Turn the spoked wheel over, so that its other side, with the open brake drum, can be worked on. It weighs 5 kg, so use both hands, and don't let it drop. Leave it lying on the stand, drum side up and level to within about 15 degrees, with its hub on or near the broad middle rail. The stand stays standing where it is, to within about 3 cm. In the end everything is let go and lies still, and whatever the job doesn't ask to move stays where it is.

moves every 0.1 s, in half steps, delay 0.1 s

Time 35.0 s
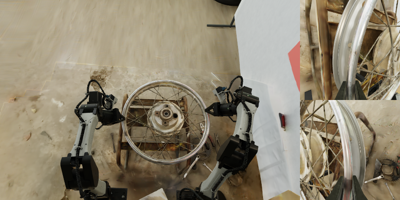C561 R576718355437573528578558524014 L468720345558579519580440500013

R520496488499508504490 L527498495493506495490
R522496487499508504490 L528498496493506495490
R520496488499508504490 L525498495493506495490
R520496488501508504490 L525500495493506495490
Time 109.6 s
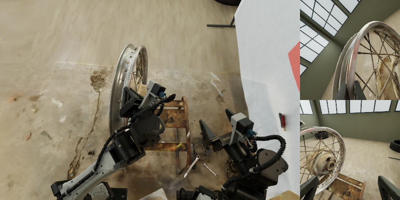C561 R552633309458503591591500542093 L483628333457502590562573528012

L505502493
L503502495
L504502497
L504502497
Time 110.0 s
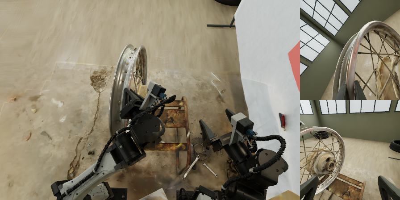C561 R552633309458503591591500542093 L483628332456501590562573529012

L504502497
L504502497
L504502497
L504500497
L504502497
L504502497
L504502497
L504502497
L504502497
L506502499500502502514
L508502498500502502505
L508500498500504502517
L510486498504510497509
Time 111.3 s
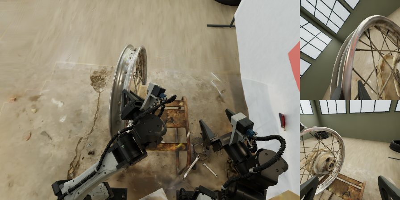C561 R552633309458503591591500542093 L482630332451502587558575531023

L515482501505514497507
L514478499505516495500
L514476499505518495500
L512476500505516495500
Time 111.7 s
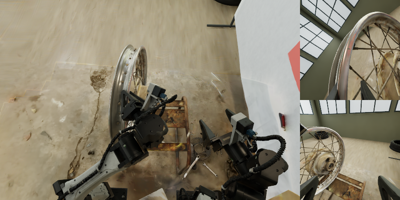C561 R552633309458503591591500542093 L482631332449502586557576532031

L512478500505516495500
L510478500507516493500
L506478499506512491500
L499480496506508491500
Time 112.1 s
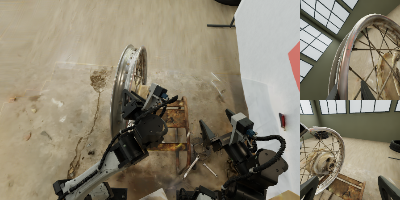C561 R552633309458503591591500542093 L484631333453501588556578529031

L495482493506504491500
L490484492506500491500
L488486490504498491500
L488490490503496493500
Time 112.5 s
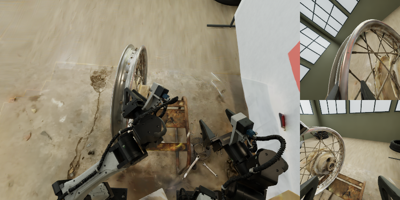C561 R552633309458503591591500542093 L485630333457501590559576527031

L491494494
L491496496
L491498498
L493498497
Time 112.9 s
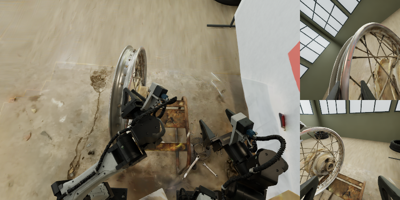C561 R552633309458503591591500542093 L484629332457501590561574528031

L496500499
L496502499
L498504500
hold
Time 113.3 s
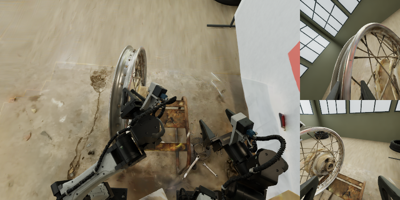C561 R552633309458503591591500542093 L484628332457501590561574528031

hold
hold
hold
hold
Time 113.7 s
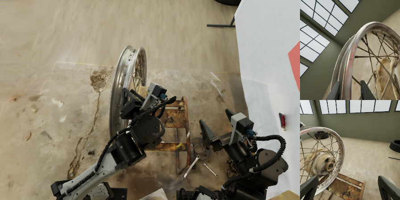C561 R552633309458503591591500542093 L484628332456501590561574529031

hold
L502502502500500502535
L502500502500500502535
L504500501500502500518
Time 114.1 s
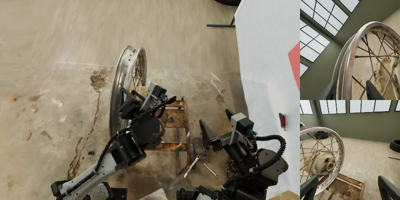C561 R552633309458503591591500542093 L483628332456501590561574529056

L506502501
L512500500502506500500
L516496497504508501500
L525492495504514501500
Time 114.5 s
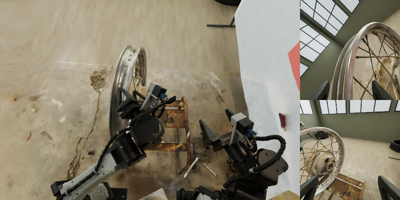C561 R552633309458503591591500542093 L484628332456501590561574529065

L533490493506518501500
L532472485511524496500
L535462483515532495500
L531444473523540491500
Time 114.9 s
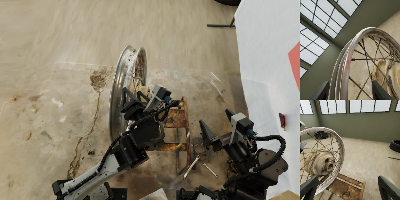C561 R552633309458503591591500542093 L488627331461499592562574527065

L526428468526546489500
L519412464532546487500
L515402462536544487500
L515422473531534490500
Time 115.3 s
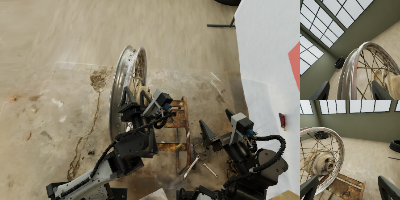C561 R552633309458503591591500542093 L490618326477491597571567523065

L505418475531528492500
L495410475533526491500
L491410473531522490500
R492494500 L458408476531516482500
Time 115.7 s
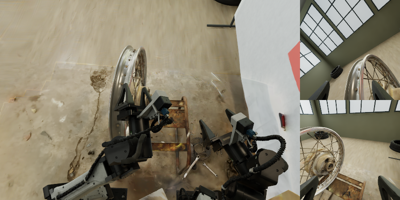C561 R552633309458503591591500542093 L491610324487481597575562522065

R484490501500502500500 L433414479528510476500
R480486500 L415420484527506472500
R492490502500508500500 L438436486522508477500
R493488504498514502500 L439454490515506481500
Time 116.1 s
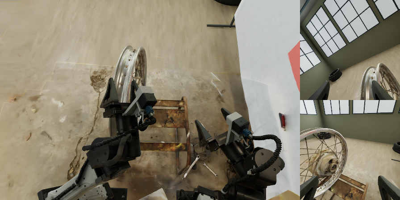C561 R547631309455502589589499545093 L481600322485473595581551528065

R483486507498516502500 L441472500505504485500
R473480507498516502500 L430480506501500485500
R476476511498526502500 L422484505499500486500
R479474516498534502500 L422488505497502486500
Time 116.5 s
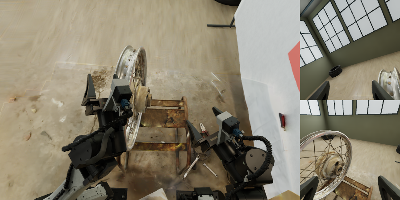C561 R539628308452502588588499548093 L469595323476472593585541534065

R480474520498538502500 L424492507495504485500
R485474527498546502500 L431500510495506485500
R485470527500548502500 L438510514493508485500
R478468523500546502500 L446520525489508486500
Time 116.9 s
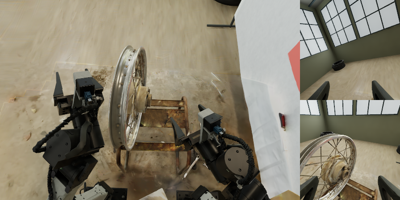C561 R526624308454503589589498546093 L450592322465475590585531542065

R476466521503544504500 L451528530489510486500
R473462516505542505500 L451534532489512484500
R470462514505538507500 L452542536488512482500
R461462510508534509500 L454544536490514482500
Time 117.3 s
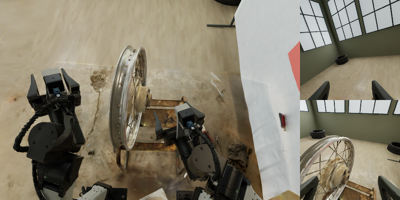C561 R514622311467505594594495534093 L434593322456480587584524548065

R457464509506532511500 L454544534492514479500
R453464507506530511500 L454548536494514479500
R447472511506530509500 L452552536494514479500
R443484511505530507500 L451558538494512479500
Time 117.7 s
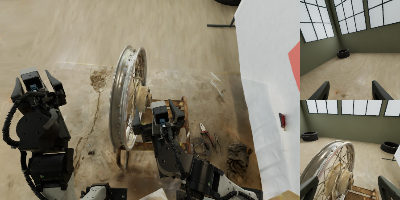C561 R502618312478503597597495523093 L421599324450487585584518552065

R441492512503528505500 L450556535494512479500
R467492507503522505500 L477536527499514484500
R471494510503520505500 L476534523501512485500
R474498511503518504500 L464540525501510485500
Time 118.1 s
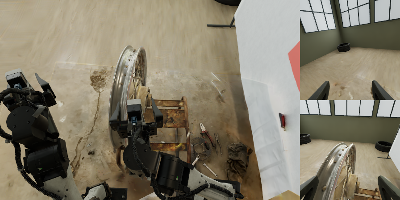C561 R491619314488502599599495512093 L411607327447495585584511553065

R458498515503518505500 L444548524501504484500
R464504511502514502500 L466520515506506491500
R465512511500512498500 L473512516509508492500
R475508509500512500500 L471510516509508494500
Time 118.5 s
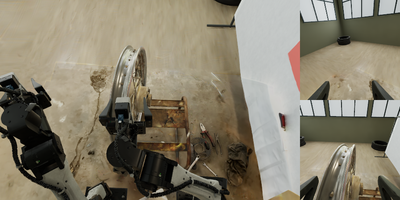C561 R484620316495501600600497505093 L402616329445504583583506555065

R480504510500510502500 L458518516507504493500
R479510508500508498500 L465518519507504493500
R479512508500508498500 L472512522507506495500
R479514508500508498500 L484504522508508498500
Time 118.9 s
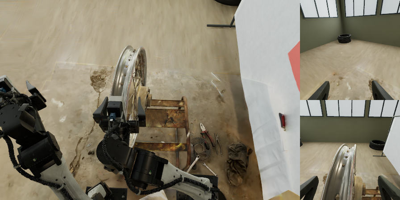C561 R481620317500500600600498500093 L396620328443506582582502557065

R479514508500508498500 L492498520506508501500
R479514508500506498500 L498494519507508503500
R481512508 L499492516507508503500
R485508507502504500500 L497492515507506503500
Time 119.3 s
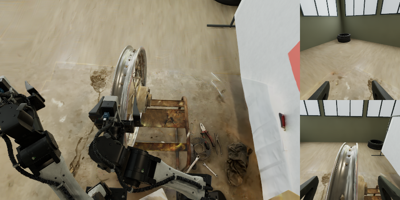C561 R478622319502501600600497498093 L394621329444507582582500557065

R487508507502506500500 L497494515505506503500
R485510507500506500500 L496496513504504501500
R483514507499506496500 L498498509
R483516507499504496500 L499498504
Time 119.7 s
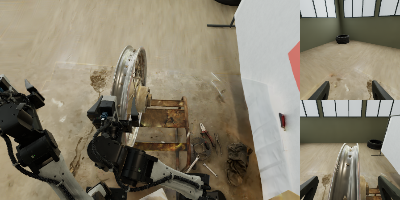C561 R477622319504500600600499496093 L394621331445505584584500555065

R489516506498502492500
R493512505
R493512505
R493512505
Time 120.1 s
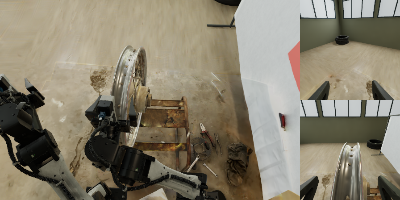C561 R476623319505500600600499495093 L394620331446504584584499554065

R493512505
R493512504
R495510503
R496506503
hold
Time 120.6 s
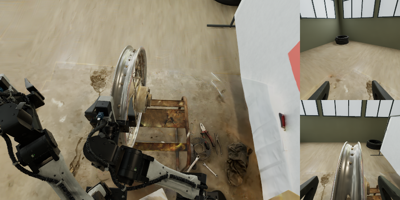C561 R475624319505500600600497495093 L394620331446504584584499554065

hold
hold
R498506513
R499512525
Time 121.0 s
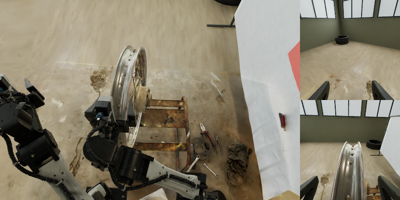C561 R475624320505500600600496495093 L394620331446504584584499554065

R499518535
R504518538500500500500
R504510532
R506494519502494508500
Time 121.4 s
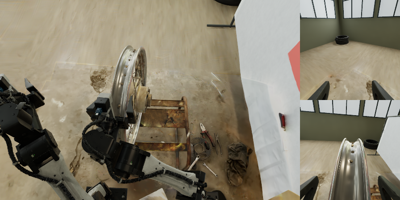C561 R474630325509501600599491491093 L394620331446504584584499554065

R509486513500492512500
R511484512500492512500
R511488512500492510500
R507498515497492507500
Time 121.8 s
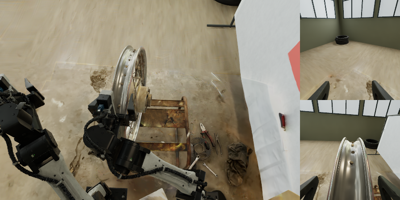C561 R475630328510501600599493491093 L394620331446504584584499554065

R505502515497492505500
R502502512496492503500
R502498508496492503500
R501496504496492503500
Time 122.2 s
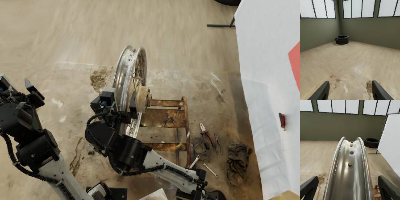C561 R476631330509502600599495491093 L394620331446504584584499554065

R498498502498494502460
R499500504498494500460
R497502505498494500460
R496502503498494500460
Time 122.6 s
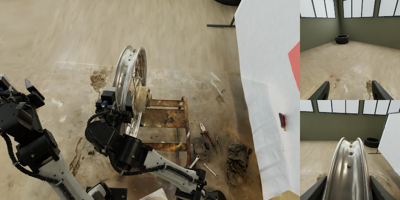C561 R476631330509503600599496491064 L394621331446504584584499554065

R496502503498494500460
R494502501498494500460
R494502501
R494502499
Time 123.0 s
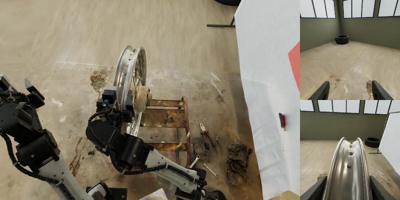C561 R477630330508503600600496492064 L394620331446504584584499554065

R492502500
R492502500
R492502500
R492502500
